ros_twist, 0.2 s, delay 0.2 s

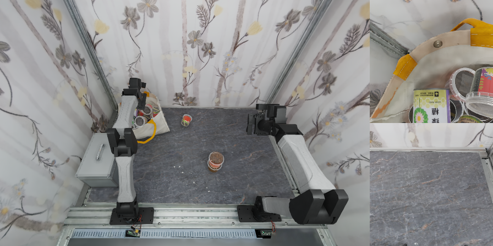R 341 -310 233, 74 -2 -67, -2 -100 1, 74. L 563 369 181, 61 32 -72, 9 -94 -34, 74. Camera -147 72 882, 64 -3 -77, -2 -100 2

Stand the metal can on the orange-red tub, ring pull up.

right_twist: {linear: {x: 0.000, y: 0.000, z: 0.000}, angular: {x: 0.00, y: 0.00, z: 0.00}}
right_gripper: {position: 0.074}
left_twist: {linear: {x: 0.020, y: 0.043, z: -0.079}, angular: {x: -0.03, y: -0.02, z: 0.04}}
left_gripper: {position: 0.074}
